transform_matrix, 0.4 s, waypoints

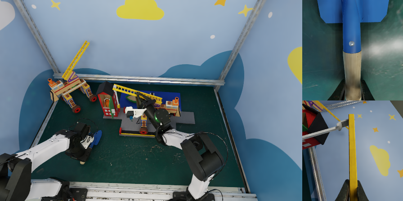R 412 -16 283, 75 61 25, -5 -33 94, 10. L 179 260 16, 0 0 -100, -24 -97 0, 24. Camera -115 -76 901, 62 -1 -78, 3 -100 3
right matrix: -0.659 -0.047 0.750 0.412 0.719 -0.331 0.611 -0.016 0.220 0.942 0.252 0.283; gripper: 0.010
left matrix: 0.970 -0.242 0.001 0.179 -0.242 -0.970 -0.004 0.260 0.001 0.003 -1.000 0.016; gripper: 0.024

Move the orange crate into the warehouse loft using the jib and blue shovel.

right matrix: -0.369 -0.101 0.924 0.450 0.919 -0.188 0.346 -0.032 0.139 0.977 0.162 0.267; gripper: 0.006
left matrix: 0.970 -0.241 0.004 0.180 -0.241 -0.970 -0.003 0.260 0.004 0.002 -1.000 0.016; gripper: 0.000
